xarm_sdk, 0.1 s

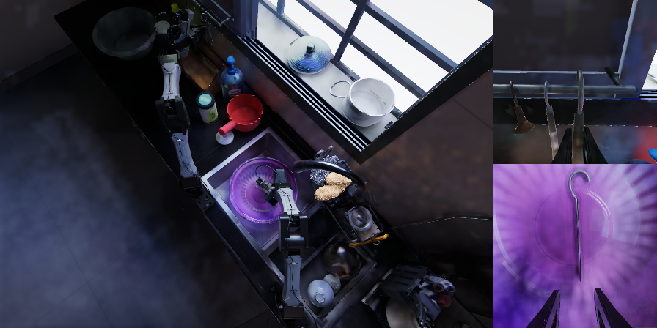R 283 81 -121, -3 15 -99, 98 18 -1, 36. L 438 756 351, 100 1 -1, 1 -100 1, 12. Camera 18 -33 1101, 21 26 -94, 77 -64 0
right.set_servo_cartesian([282.5, 81.4, -121.4, -179.6, -8.9, 100.2])
right.set_gripper_position(332)
left.set_servo_cartesian([437.6, 756.2, 351.3, 114.4, -89.1, 66.4])
left.set_gripper_position(109)

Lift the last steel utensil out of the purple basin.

right.set_servo_cartesian([285.5, 83.2, -122.4, -179.6, -9.5, 100.0])
right.set_gripper_position(330)
left.set_servo_cartesian([440.4, 758.5, 345.1, 107.0, -88.5, 73.9])
left.set_gripper_position(59)
